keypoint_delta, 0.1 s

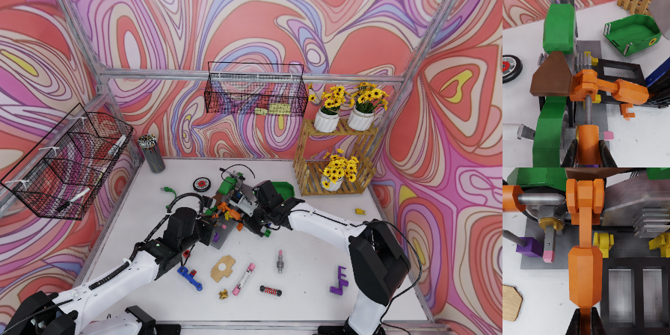R -9 710 424, -56 77 30, 47 1 88, 7. L -118 682 405, 40 53 75, 88 0 -47, 15. Camera 818, 2 72 70, 100 -2 0

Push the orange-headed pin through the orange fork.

R500500501502500506495500493 L500500500487499507513499493
